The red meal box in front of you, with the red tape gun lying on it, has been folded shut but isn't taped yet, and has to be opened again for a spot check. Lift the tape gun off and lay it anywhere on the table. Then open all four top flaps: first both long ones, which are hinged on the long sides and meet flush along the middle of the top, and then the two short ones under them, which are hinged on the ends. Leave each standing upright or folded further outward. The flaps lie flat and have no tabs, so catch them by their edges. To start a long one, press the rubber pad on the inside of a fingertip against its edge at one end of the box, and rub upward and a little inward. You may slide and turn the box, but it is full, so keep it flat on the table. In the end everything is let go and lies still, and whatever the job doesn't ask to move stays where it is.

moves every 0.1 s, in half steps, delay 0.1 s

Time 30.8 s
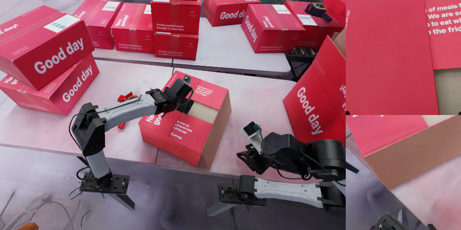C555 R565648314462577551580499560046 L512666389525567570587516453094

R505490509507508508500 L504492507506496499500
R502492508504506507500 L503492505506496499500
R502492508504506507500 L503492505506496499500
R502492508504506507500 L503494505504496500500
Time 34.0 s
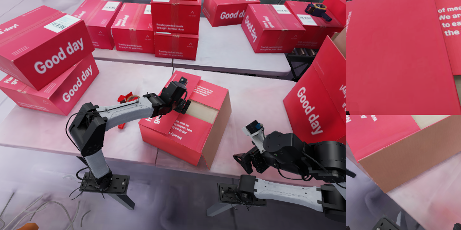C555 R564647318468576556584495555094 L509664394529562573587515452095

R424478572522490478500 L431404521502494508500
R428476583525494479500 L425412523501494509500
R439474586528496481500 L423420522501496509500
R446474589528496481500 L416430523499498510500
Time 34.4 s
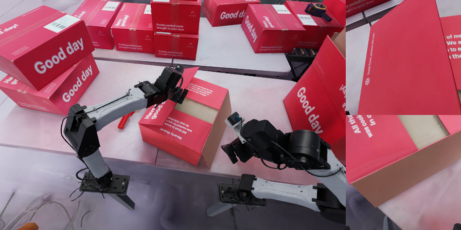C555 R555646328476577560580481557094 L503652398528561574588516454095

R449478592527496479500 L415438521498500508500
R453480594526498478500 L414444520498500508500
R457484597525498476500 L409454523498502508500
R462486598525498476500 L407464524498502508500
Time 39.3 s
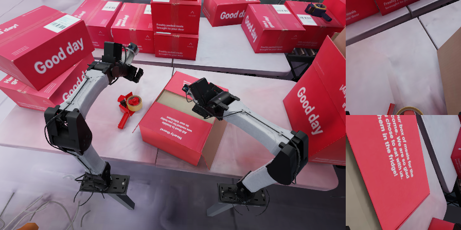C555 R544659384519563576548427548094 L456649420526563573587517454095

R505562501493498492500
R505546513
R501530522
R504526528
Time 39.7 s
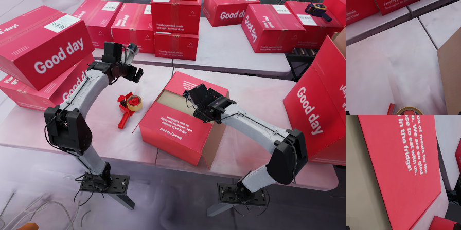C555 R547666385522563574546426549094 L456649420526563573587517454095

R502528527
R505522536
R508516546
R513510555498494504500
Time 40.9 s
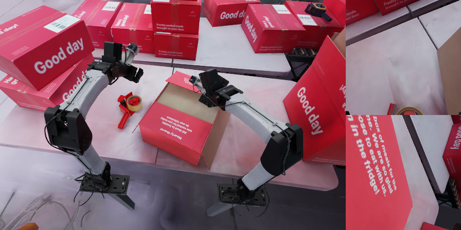C555 R554656399523559578547424544094 L456649420526563573587517454095

R514430529506498503500
R517434541509500504500 L525506495498512501500
R519446549506498503500 L548514491495522503500
R515458549 L557518487492528502500
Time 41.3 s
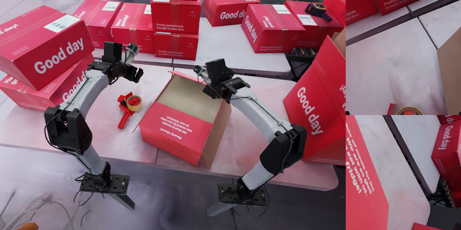C555 R558644405524554581549421538094 L456648420527563573587517453095

R520464558505496504500 L574526485488536503500
R521468564506496503500 L586538480486540504500
R519474561506496503500 L578546480483538503500
R521480571510494506500 L582548473481540504500
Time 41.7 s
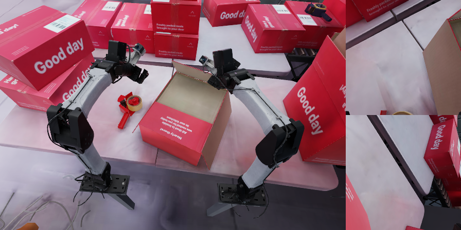C555 R565640415526552582550420534094 L467650418538566565577517438095

R522482577513494506500 L582542471483542503500
R518484575514494508500 L576538472485540502500
R517494578514494508500 L579540465484542500500
R517502581514494508500 L579542461484542500500
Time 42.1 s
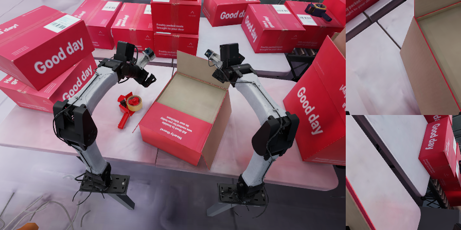C555 R571640424527549583551420531094 L475653415547568556567514427095

R514504575514494508500 L576540463484540500500
R503498554513492506500 L582540454484544500500
R490490531510490506500 L586540450483548498500
R481480518510490506500 L572536456483540498500
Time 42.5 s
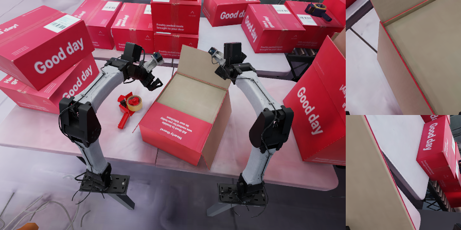C555 R575643431527547584552419528094 L487656410557571542550511414095

R477478484507492505500 L568536454483538498500
R475476452506492506500 L564536451483538498500
R475472429505492504500 L567534447485540497500
R473454414508494507500 L571536443482542497500
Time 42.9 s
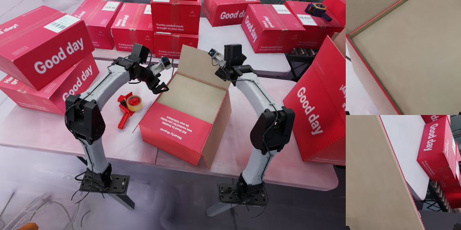C555 R575645427526548583552420530094 L494658406562572532538507408095

R476444410511496507500 L570536441481542495500
R479454413508498507500 L565534441481542495500
R493470412506504506500 L565532437481542495500
R502482411503508505500 L566530434481542495500
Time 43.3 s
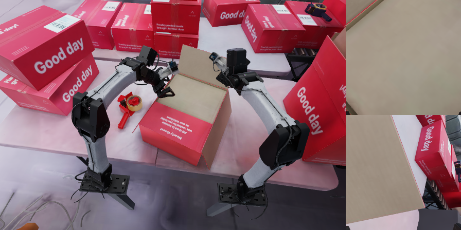C555 R573637413525544586552419527094 L503660400568571517522503402095

R507490413500508504500 L563530433482540492500
R519490413500512504500 L563530429480542493500
R526490413500514504500 L559530426479542491500
R530494416500516504500 L558526429479540491500
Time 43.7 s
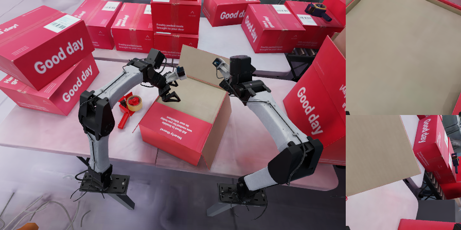C555 R577636398531544584554419523094 L513662392572569500503498400095

R534496415500518504500 L555526424479540491500
R537500416500518504500 L556522421478540490500
R538502418500518504500 L553522423478540490500
R540502417500520504500 L552520421477540488500
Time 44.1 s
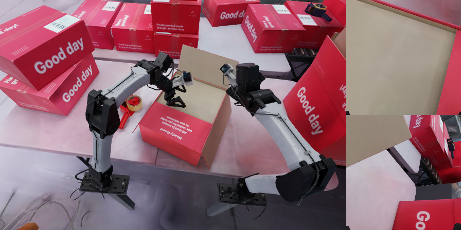C555 R584635386538543582556419517094 L521663384574566485486494401095

R541500419500520504500 L549520421475540489500
R539502424499520503500 L544518421475536489500
R528506444498514504500 L533516437479528491500
R523508452498512504500 L527516443480524493500
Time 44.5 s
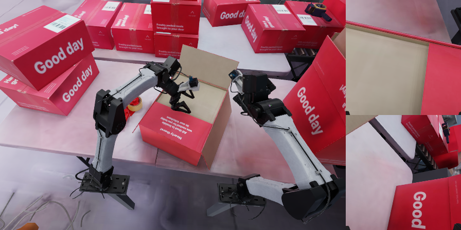C555 R589634375545542579557419511094 L527664376574561472471490405095

R520510458498510504500 L524514449480522493500
R520510458498510504500 L523516452480522493500
R519504461499510503500 L523516452479520496500
R518504467499508503500 L519516457479518496500
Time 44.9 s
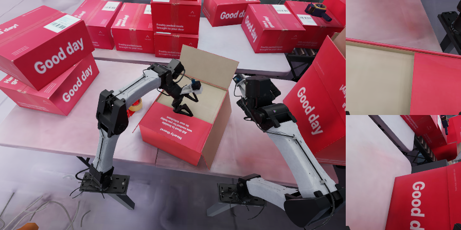C555 R592634370548543576557419509094 L529664372573558465464489407095

R514506473499508503500 L516514460480516498500
R514506476499506503500 L515514461482514497500
R512504477499506503500 L513516462483514498500
R512504477499506503500 L513516462481514499500
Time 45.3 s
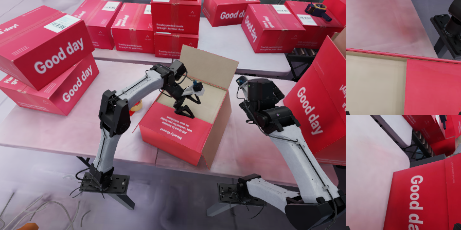C555 R594634367550543575557419508094 L531663370573556461460489409095

R510504478499506503500 L514518464481514499500
R506504483 L511518471481512499500
R505506488 L507518473482510501500
R502506492 L507516475484508500500
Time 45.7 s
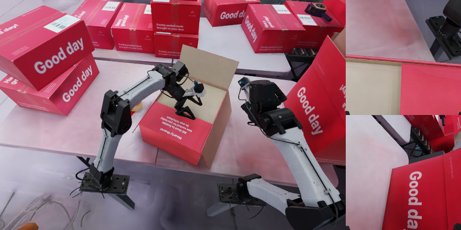C555 R595634366552543574557418507094 L532664369572555459458488410095

R500504493 L507516475485506502500
R500504493 L506516478485506502500
R500504493 L506516478485506502500
R499504494 L506516478485506502500
R499504494 L506516478485506502500
R499504494 L506516478485506502500
R500504496 L505516481487506501500
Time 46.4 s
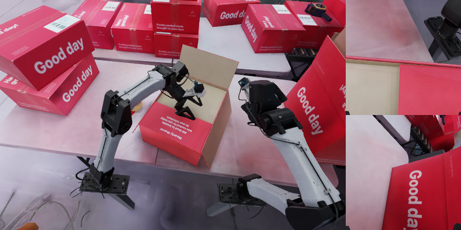C555 R595634365552543574557418507094 L532664367572554457457486411095

R500504496 L504512486489504502500
R500502496 L500506493494502501500
R500502496 L499500494
R500502496 L500500496
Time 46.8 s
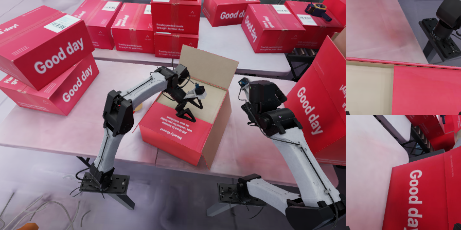C555 R595634365552543574558419507094 L533666366571553454456482412095

R500502496
R500502496
R498502497
hold
hold
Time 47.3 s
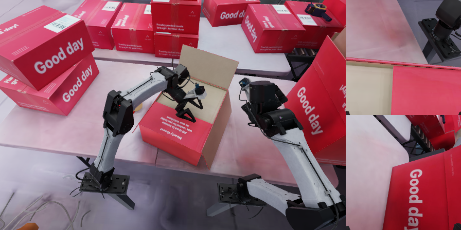C555 R595634365552543574558419506094 L533666366571553454456482412095

hold
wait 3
L496522493504502507500
L492542486508502514500
L487552482508502518500
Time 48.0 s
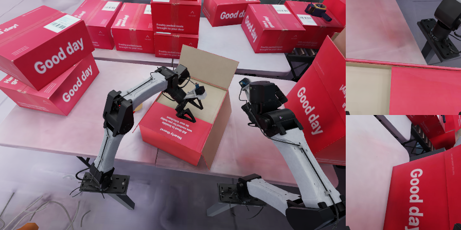C555 R595634365552544573559419506094 L533667364570553452455481413095

L484550484511502519500
L486530492515502514500
L485520495518500511500
L477508481516500507500
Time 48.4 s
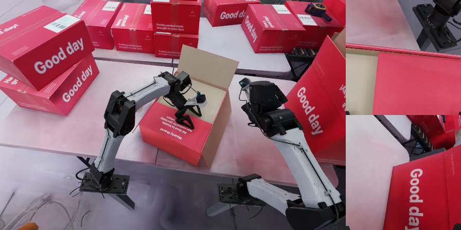C555 R595634365552544573559419506094 L531674361565559452454479413095

L469504463513498506500
L464502449511498507500
L461502441508496509500
L473476462505496509500
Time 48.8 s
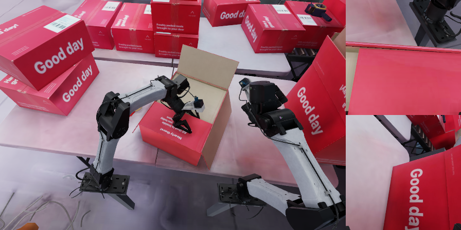C555 R595634365552544573559419506094 L529675357566561456454487412095

L473448462497496511500
L469418455490498515500
L466396450489498513500
L456380433491498512500
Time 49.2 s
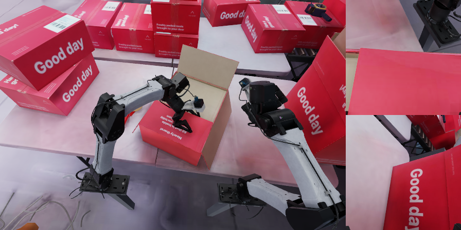C555 R595634365552544573559419506094 L528665356566562458455489412095

L451378420490500510500
L441388402491500512500
L436402394489498513500
L435426392489498513500
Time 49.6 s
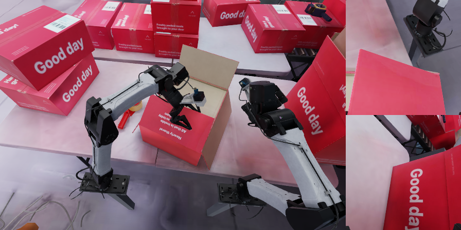C555 R595634365552544573559419506094 L523648343565562456453487413095

L438444404493496511500
L445464425496494509500
L448478431498492508500
L448486431501492506500
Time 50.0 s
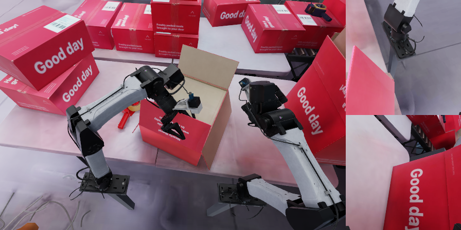C555 R595634365552544573559419506094 L516642330563562452452482414095

L454490437503492505500
L458492439505492501500
L459500441506490499500
L463508448507490500500
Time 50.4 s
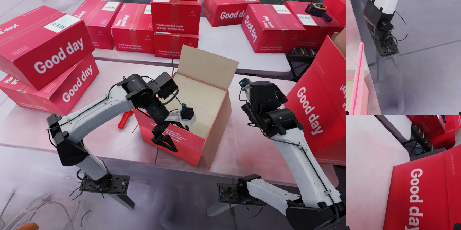C555 R595634365552544573559419506094 L509641317560563451452479415095

L478500474508490498500
L495494499510490497500
L501478550510488497500
L500460583510490497500
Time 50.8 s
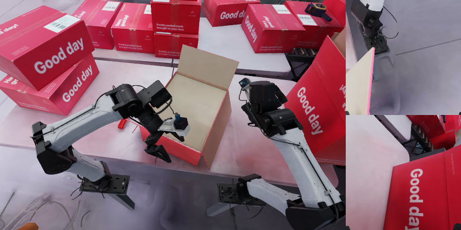C555 R595634365552544573559419507094 L506640315562563453454480414095

L487448598520484491500
L470450584526482485500
L456462551528484484500
L459462538531484482500
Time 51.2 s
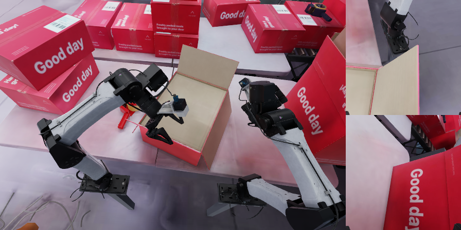C555 R595635365552544573559419507094 L505635327568563462461487409095

L464464530531484482500
L476476523525488488500
L481486527522488490500
L486492531521486492500
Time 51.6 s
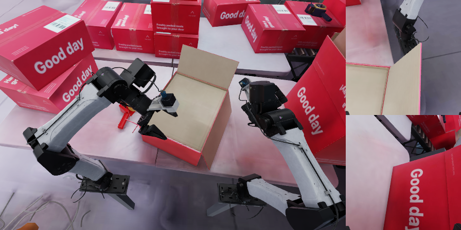C555 R595635365552544573559419507094 L501630329574561471464499407095

L484490532523486491500
L485484530523486489500
L484482528523486489500
L485486530522486490500
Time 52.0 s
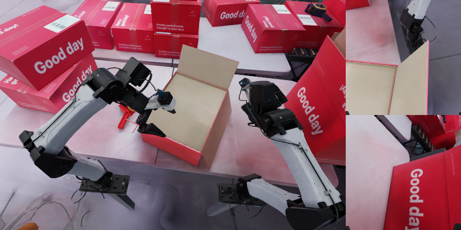C555 R595635365552544573559419507094 L499629331577559476467504406095

L487488529519488493500
L491490524518490494500
L492492518514490496500
L493492516514492496500
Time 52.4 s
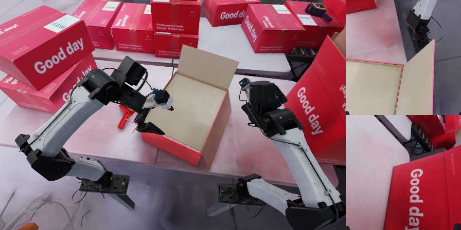C555 R595635365552544573559419507094 L498628333578559480469508405095

L493494516512492497500
L492494514512492497500
L492494514512492497500
L492494514512492497500
L492494514512492497500
L492494514511492496500
L494494513510492497500
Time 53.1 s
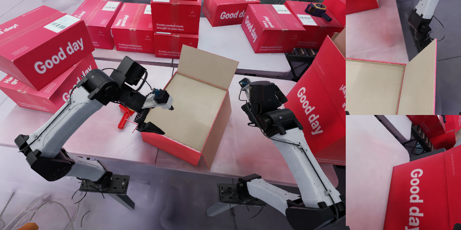C555 R595635365552544573559419507094 L498628333579559482471511405095

L497496511506494499500
L501498509
L500500507
L500498507
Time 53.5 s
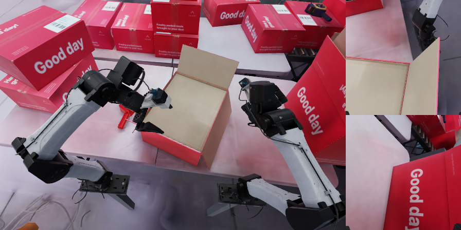C555 R595635365552544573559419507094 L497627334579559484472513405095

L501498506
L501498506
L501498506
L501498506
L501498506
L500498504
L500498504
hold
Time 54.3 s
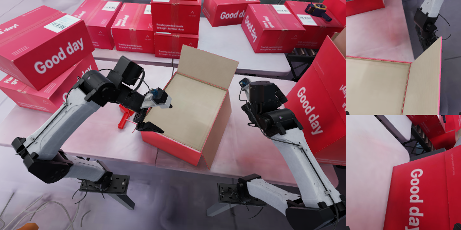C555 R595635365552544573559419507094 L497627335579559485472514405095

hold
hold
hold
hold
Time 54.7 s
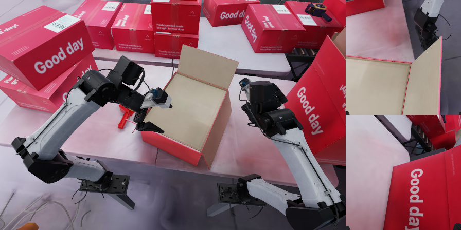C555 R595635365552544573559419507094 L497627335579559486473514405095

hold
hold
hold
hold
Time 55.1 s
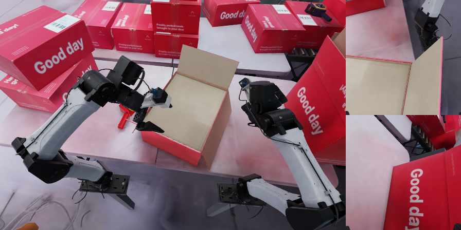C555 R595635365552544573559419507094 L497627335580559486473513405095

hold
hold
hold
hold
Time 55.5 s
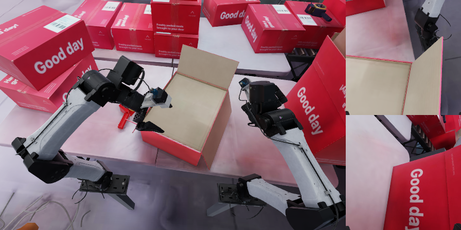C555 R595635365552544573559419507094 L497627335580559486473513405095

done
